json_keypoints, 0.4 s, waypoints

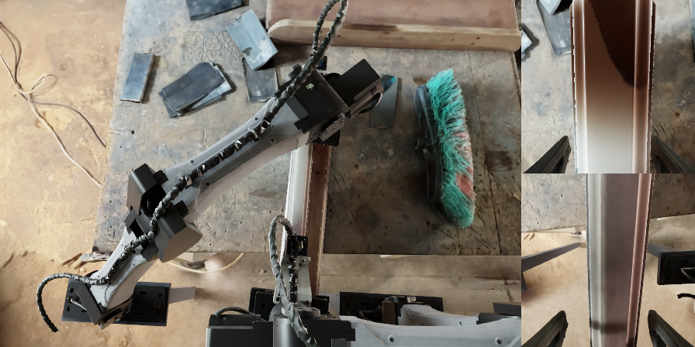R 22 -53 176, 19 1 -98, -6 -100 -2, 73. L 346 -79 146, 36 2 -93, -8 -100 -5, 74. Camera 52 -12 808, 28 1 -96, 5 -100 0
{"right": {"points": [-1.2, -54.9, 294.3, 24.2, -6.9, 177.5, 18.9, -100.0, 175.3]}, "left": {"points": [302.8, -81.5, 257.6, 342.5, -126.1, 143.4, 350.0, -32.3, 148.2]}}

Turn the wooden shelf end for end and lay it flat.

{"right": {"points": [0.1, -54.4, 278.6, 23.5, -9.5, 160.0, 17.2, -103.4, 160.6]}, "left": {"points": [302.3, -79.0, 260.8, 343.2, -126.8, 148.2, 349.8, -32.7, 150.3]}}
